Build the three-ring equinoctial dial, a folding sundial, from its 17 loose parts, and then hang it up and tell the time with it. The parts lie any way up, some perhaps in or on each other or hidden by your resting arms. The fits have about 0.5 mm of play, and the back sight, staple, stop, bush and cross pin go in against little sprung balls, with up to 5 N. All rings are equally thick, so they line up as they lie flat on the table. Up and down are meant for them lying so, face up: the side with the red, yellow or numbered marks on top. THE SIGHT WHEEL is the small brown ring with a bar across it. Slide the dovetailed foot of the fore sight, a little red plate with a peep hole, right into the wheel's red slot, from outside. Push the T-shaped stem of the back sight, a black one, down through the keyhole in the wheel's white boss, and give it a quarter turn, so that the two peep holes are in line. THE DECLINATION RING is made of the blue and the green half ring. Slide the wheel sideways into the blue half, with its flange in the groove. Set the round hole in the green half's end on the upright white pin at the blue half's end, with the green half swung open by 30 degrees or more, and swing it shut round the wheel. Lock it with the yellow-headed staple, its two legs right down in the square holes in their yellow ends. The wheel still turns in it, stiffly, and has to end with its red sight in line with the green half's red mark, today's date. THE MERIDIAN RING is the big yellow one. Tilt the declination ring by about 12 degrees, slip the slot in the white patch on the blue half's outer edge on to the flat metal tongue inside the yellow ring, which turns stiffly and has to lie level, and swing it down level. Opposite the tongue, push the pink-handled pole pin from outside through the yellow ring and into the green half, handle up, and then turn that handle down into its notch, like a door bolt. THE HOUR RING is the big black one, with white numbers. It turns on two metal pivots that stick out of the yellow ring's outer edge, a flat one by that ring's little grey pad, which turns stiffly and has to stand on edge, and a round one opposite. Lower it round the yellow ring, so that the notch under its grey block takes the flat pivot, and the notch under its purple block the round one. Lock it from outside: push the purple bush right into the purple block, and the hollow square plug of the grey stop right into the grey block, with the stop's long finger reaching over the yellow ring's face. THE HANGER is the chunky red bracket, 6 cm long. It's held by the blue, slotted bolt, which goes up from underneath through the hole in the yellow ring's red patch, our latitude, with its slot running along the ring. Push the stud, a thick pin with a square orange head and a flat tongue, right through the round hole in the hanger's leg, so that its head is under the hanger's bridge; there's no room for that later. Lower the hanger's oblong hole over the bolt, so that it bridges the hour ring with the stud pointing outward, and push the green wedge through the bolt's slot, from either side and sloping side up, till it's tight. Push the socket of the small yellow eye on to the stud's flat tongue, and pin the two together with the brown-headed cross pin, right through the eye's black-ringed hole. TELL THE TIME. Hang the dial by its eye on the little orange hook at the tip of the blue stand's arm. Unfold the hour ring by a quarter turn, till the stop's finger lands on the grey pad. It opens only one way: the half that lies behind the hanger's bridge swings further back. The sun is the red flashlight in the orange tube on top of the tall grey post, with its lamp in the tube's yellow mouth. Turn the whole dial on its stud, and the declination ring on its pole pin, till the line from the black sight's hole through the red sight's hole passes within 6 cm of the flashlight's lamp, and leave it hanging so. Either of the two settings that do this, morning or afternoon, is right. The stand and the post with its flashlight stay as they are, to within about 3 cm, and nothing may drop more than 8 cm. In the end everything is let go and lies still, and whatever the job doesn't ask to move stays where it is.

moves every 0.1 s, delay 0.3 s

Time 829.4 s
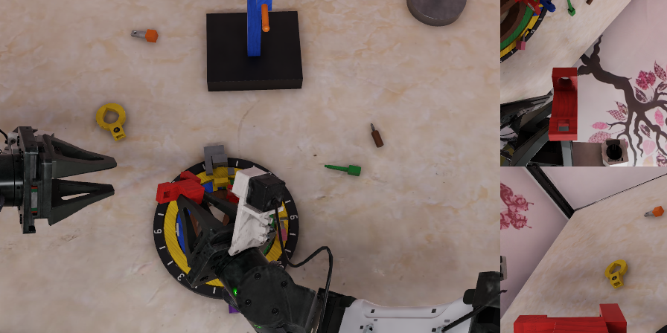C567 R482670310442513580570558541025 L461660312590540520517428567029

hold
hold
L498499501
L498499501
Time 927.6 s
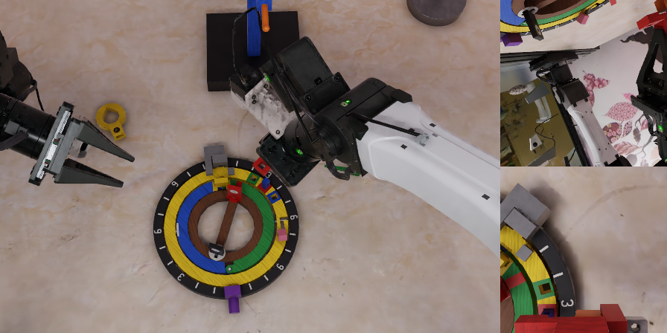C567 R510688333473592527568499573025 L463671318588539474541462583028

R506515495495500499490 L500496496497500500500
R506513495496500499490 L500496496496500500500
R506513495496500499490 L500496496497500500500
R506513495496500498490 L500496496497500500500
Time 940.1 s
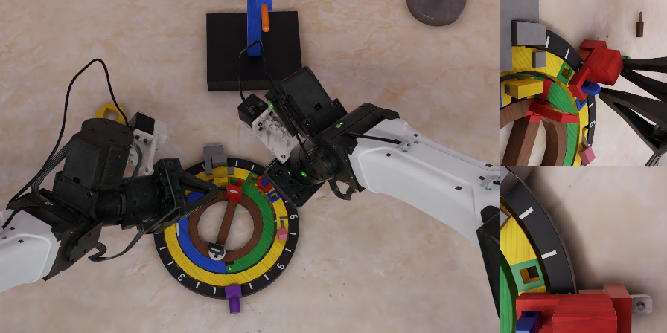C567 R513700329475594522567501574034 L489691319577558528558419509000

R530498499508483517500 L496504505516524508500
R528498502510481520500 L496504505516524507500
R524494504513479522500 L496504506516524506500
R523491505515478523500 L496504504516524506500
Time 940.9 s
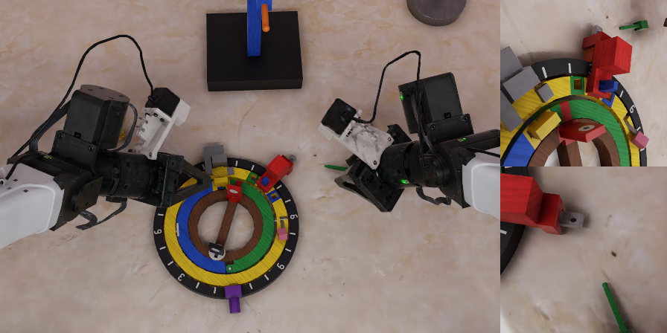C567 R536699330448582525552507585034 L486694323576563515563434459000

R524501494511479522495 L496504503516524500500
R521497496510481521500 L497503503516523499500
R511490497509485517500 L498501502512518499500
R506488497508488515500 L498501502512518498500
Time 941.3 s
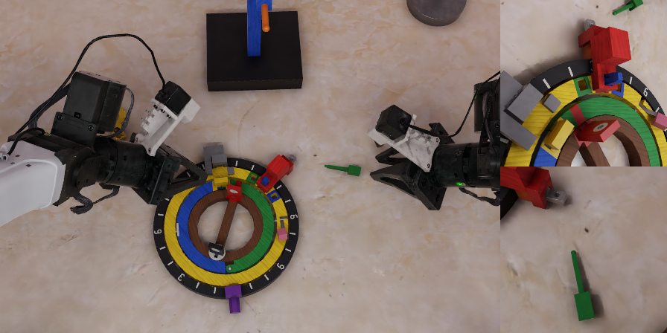C567 R547700332431568525537504593027 L484695325577563509553445436000

R505490495505491513500 L497501503513519497500
R502492495502494511500 L496502505515521496500
R501493495500496509500 L496503505516522495500
R496491494499497508500 L497502503517522495500
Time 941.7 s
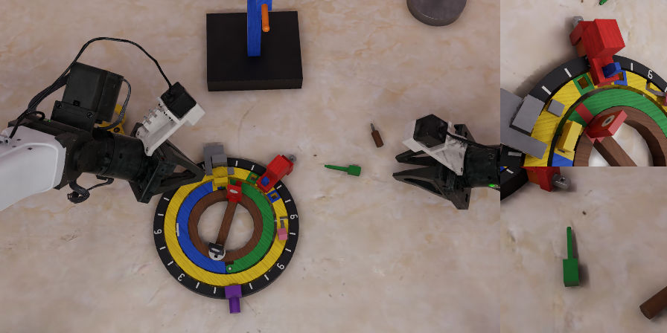C567 R554701333422559522527500596026 L483696326578563505542454421000

R496491496499499507500 L497502503517522494500
R496492496498499507500 L497501502517521493500
R497493496498500506500 L496501503517520492500
R497494496498500505500 L498501500511515493500
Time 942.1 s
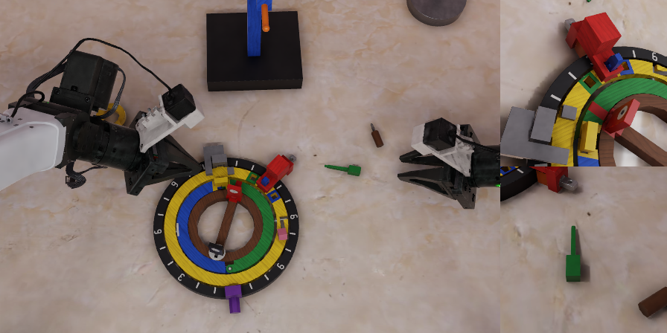C567 R555701333418555519521497598026 L482697330580560500522470407000

R498496498498500504500 L498500501510514493500
R500498499 L498500502510513492500
L498500502508510493500
L498501500505508493500
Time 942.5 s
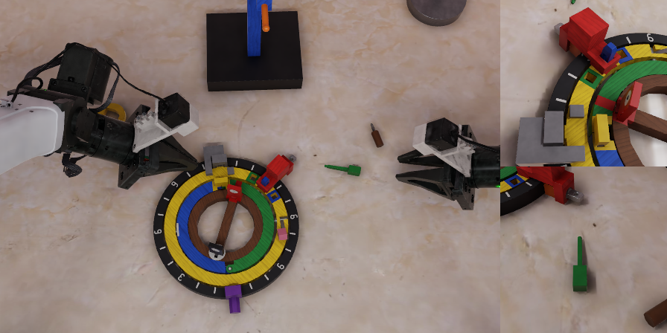C567 R554699332416551518520499598026 L481698331582557496505486401000

L499500499504507494500
L500500500501505495500
L499499499499503496500
L500499498497502496500
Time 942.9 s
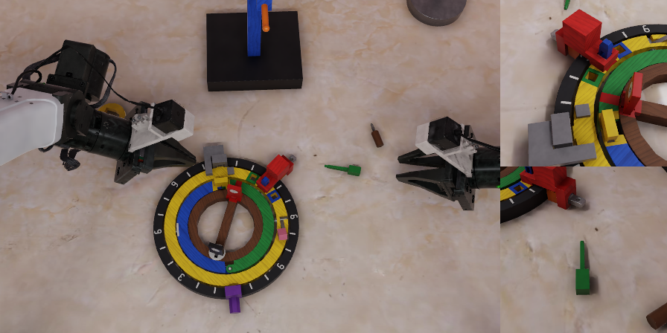C567 R554699331415549518521501598026 L480698333583555495496497400000

L500499498496501496500
L500499499496501496500
L500499499496500496500
L500500498496500497500
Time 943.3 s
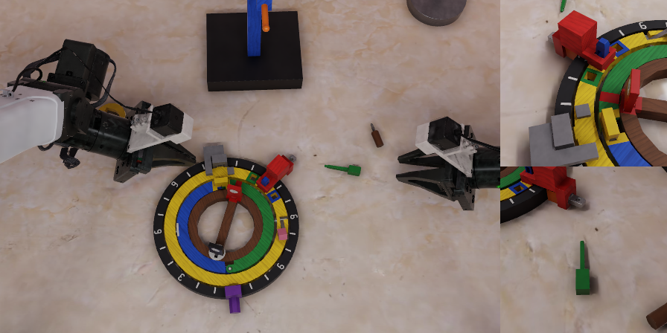C567 R554699331415549518521501598026 L480698333584554494491502400000

L500499498497500498500
hold
hold
hold
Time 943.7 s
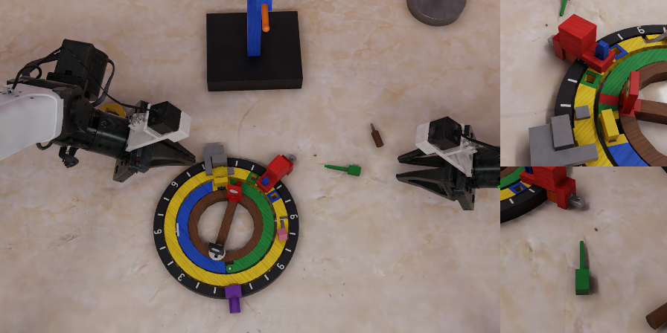C567 R554699331415549518521500598026 L480698333585552492491500400000

hold
hold
R493505503501501499500
R485509506
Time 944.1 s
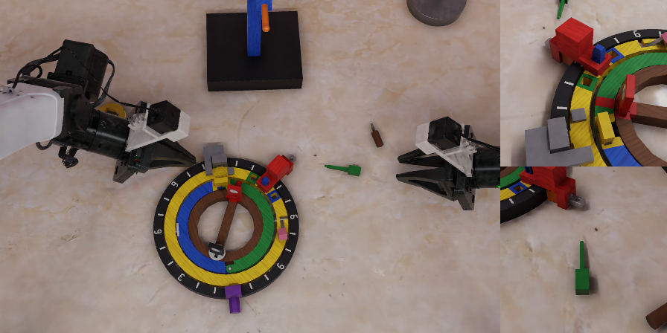C567 R554699331415549518521501598026 L480698333586551491491498400000

R479514506
R474516505
R477516505
R480515505499501499500
R488510505
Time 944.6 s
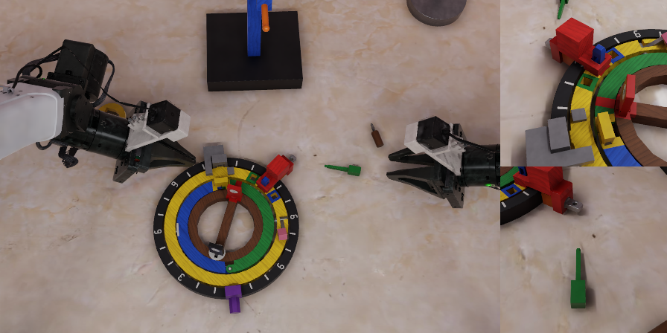C567 R550701333415549518520499598026 L480698333586551491491498400000

R491509504
R492508503
R490509501
R489509500
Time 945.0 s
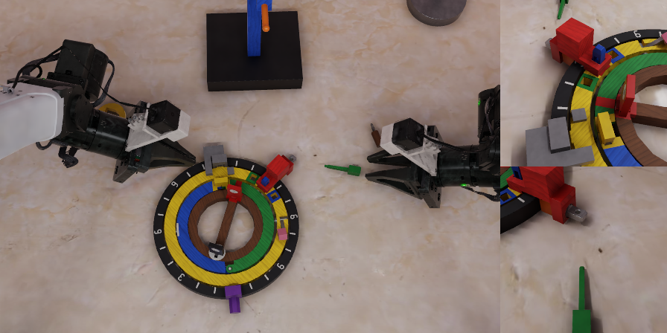C567 R544704334415549517519500598026 L480698333586551491491498400000

R493508499
R494507500
R493507500
R494507499
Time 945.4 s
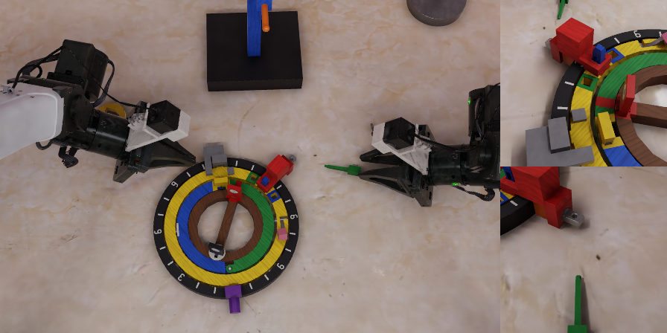C567 R542706335415549517520500598026 L480698333586551491491498400000

R493508498
R493508498
R494507498
R495506498
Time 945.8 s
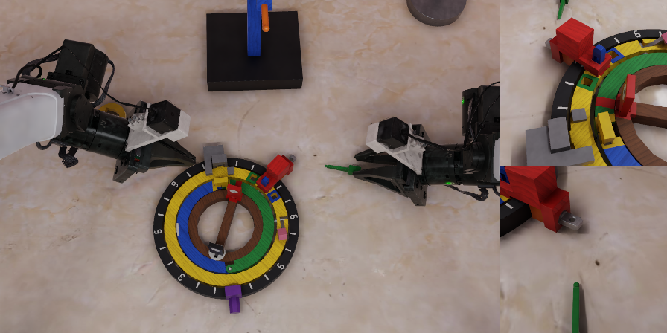C567 R540707335415549518520500598026 L480698333586551491491498400000

R498504499
R498504498
R498504497
R498504497
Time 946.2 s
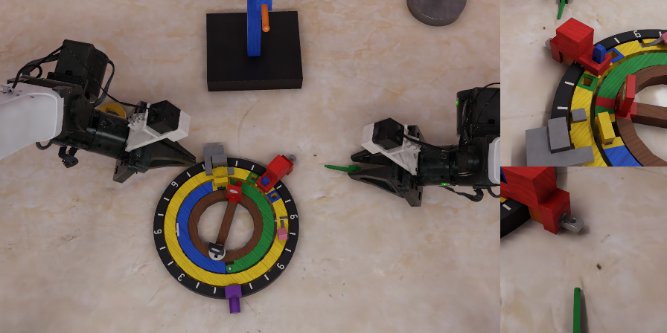C567 R539707336415549518520500598026 L480698333586551491491498400000

R499503498
hold
hold
hold
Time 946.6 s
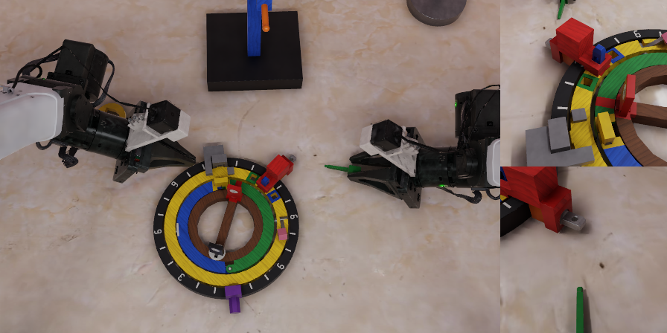C567 R539708335415550518520500598026 L480698333586551491491498400000

hold
hold
R500500499500500500475 L500507500
R500500499500500500475 L501513500500501499500
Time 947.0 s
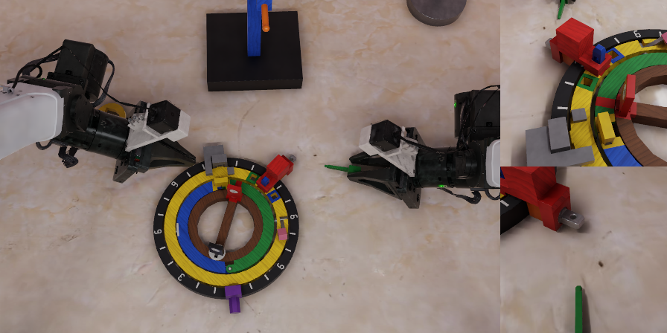C567 R539708335416550518521500598026 L480698333586551491491498400000

R500500500500500500491 L501519499
R500500500500500500491 L501520498
R500500500500500500491 L501514497
L501510496
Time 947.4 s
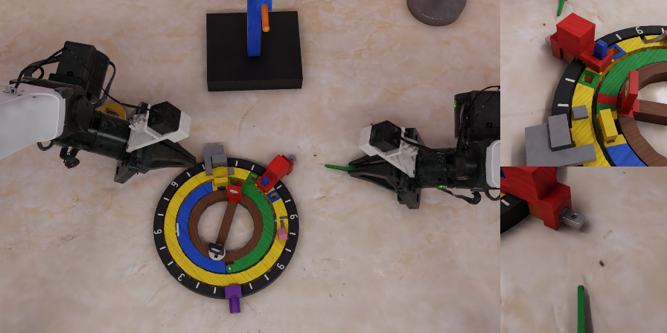C567 R539709335416550518521500598010 L480700333586551491491498400000

R500494499 L501508495
R500489498499500500491 L500508494498501500500
R500478502500502500491 L500509492
R500468507501503500491 L500508492
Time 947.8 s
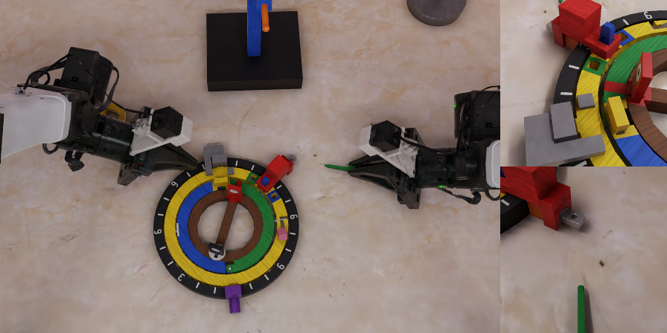C567 R539709335416550518521500598010 L480704334586551491491499400000

R493466504503509500491 L499507493498500501500
R487471499503514500491 L499507492
R478480488502520500491 L498509491497500502500
R474483488503525500491 L497510491497500503500
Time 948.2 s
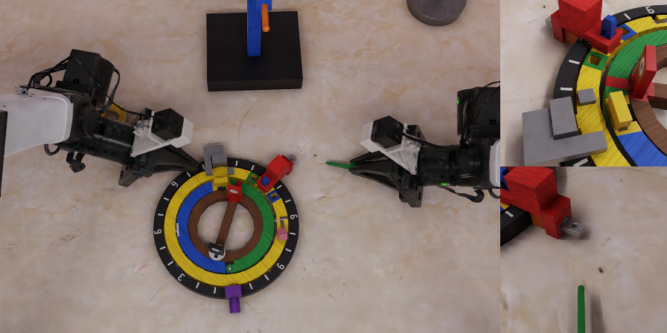C567 R539704335416551519523501597010 L480705334586551491491499400000

R473481492505529501491 L497511490496500504500
R474476498507532502491 L496512490496500504500
R475471503509532504491 L497512491497500504500
R477469507510529506491 L497512491497500504500
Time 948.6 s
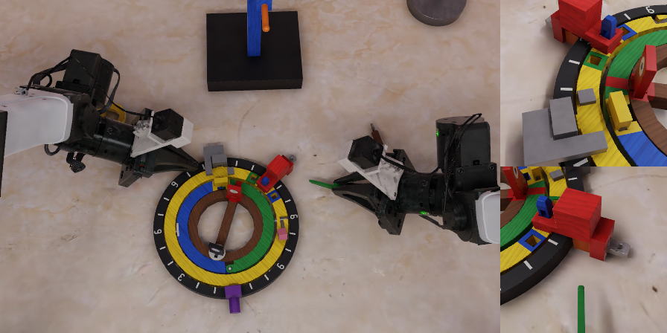C567 R532703325420554526533504594010 L480706334586550491491499400000

R484470511510525506491 L497512491497500504500
R489479513509521506491 L496512491497500504500
R493486512508517506491 L497512491497500504500
R494490510507514505491 L497512491497500504500
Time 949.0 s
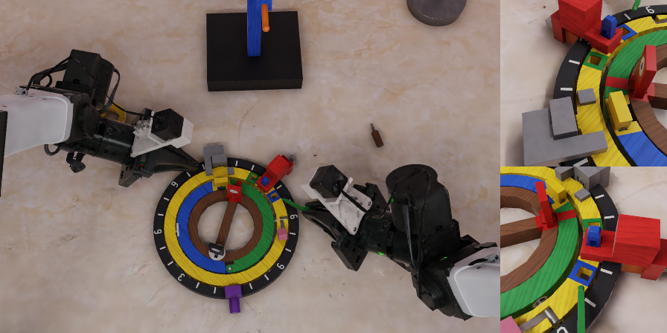C567 R520701316430556543553502585010 L480706334586550491491499400000

R496495512505510504491 L497511491496500504500
R497494514505507504491 L497511491496500505500
R498494514505505504491 L497511491496500505500
R497493513506504504491 L497511491496500505500
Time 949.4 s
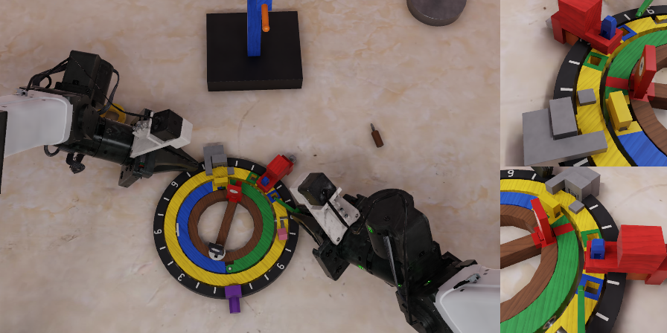C567 R517701315435555553563500577010 L480706334586550492491500400000

R496490512506503504491 L497511491496500505500
R494490513506503504491 L497511491496500505500
R492489514506502504491 L497511491496500505500
R492490514506502503491 L497511491496500505500
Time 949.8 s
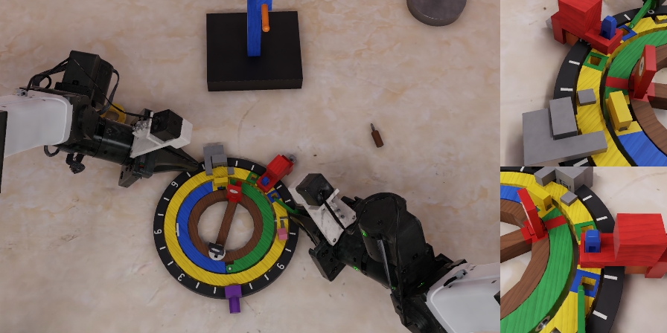C567 R517704316437555554566501575010 L480706334586550492491500400000

R493489513505502503491 L497511491496500505500
R495489511505502502491 L497511491496500505500
R496489510504502502491 L497511491496500505500
R496489510504502502491 L497511491496500505500
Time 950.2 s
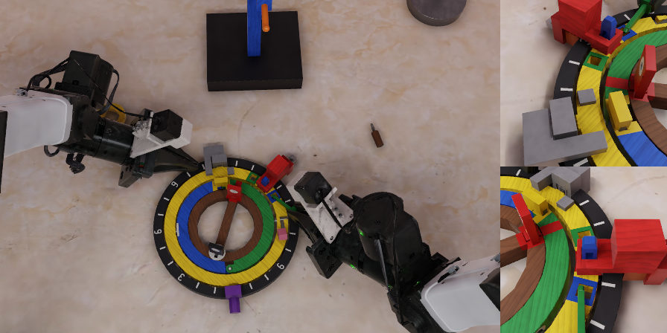C567 R516704317437554556566501575010 L480706334586550492491500400000

R496489510504501503491 L497511491496500505500
R496490508504501502491 L497511491496500505500
R497492505503501502491 L497511491496500505500
R498494504503501502491 L497511491496500505500
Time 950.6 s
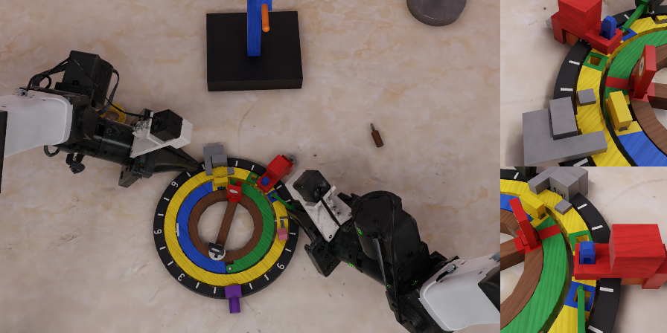C567 R516704318437553556567500574010 L480706334586550492491500400000

R498495503 L497511491496500505500
R498495502 L497511491496500505500
R499495502 L497511491496500505500
R499495502 L497511491496500505500
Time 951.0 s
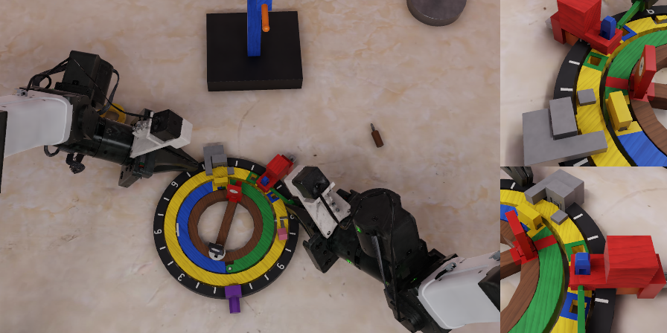C567 R515703319437552558567499574010 L480706334586550492491500400000

R499495502 L497511491496500505500
R499496502 L497511491496500505500
R499496501 L497511491496500505500
R499497501 L497511491496500505500
R499497501 L497511491496500505500
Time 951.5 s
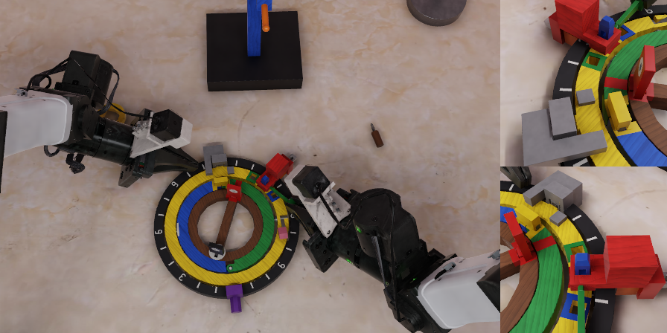C567 R515703319437552558568499574010 L480706334586550492491500400000

R499498500 L497511491496500505500
L497511491496500505500
L497511491496500505500
R501505498498499498491 L497511491496500505500
